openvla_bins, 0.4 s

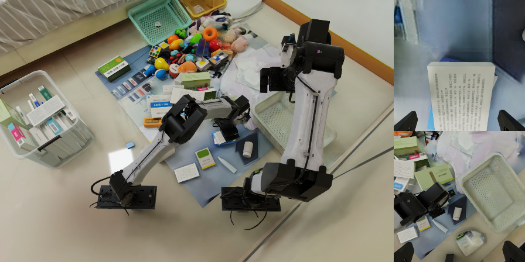R 248 -139 671, 3 0 100, 100 2 -3, 94. L 139 9 1061, 7 41 91, 41 82 -40, 87. Camera 998, 0 -47 -88

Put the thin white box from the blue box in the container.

128 128 128 128 128 128 255 126 132 134 126 127 129 238
